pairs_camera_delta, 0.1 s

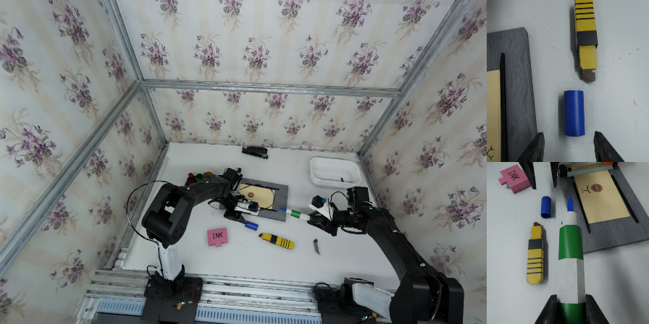R 261 220 798, -69 20 70, 41 -68 60, 24. L 12 235 883, 59 67 46, -36 72 -59, 46. Camera 889, 1 -65 -76

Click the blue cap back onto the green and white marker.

R: position x=+0 y=+0 z=+0 grip=-10 | L: position x=+0 y=+7 z=+1 rotation rx=-1.6 ry=+0.4 rz=-0.2 grip=-1
